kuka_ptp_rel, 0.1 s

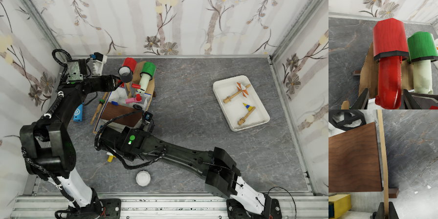R joints 69 132 124 -60 30 92, 263 151 103, 54 7 -84, -38 -87 -32, 7. L joints 4 110 82 -18 42 -2, 496 238 150, 55 -62 -56, -38 -78 49, 49. Camera 2 36 858, 45 0 -89, 0 -100 0

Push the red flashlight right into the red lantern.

R: GRIP(0.0)
L: PTP_REL {A1 -0.03, A2 -0.01, A3 0.01, A4 0.07, A5 -0.03, A6 -0.03}
L: GRIP(50.1)
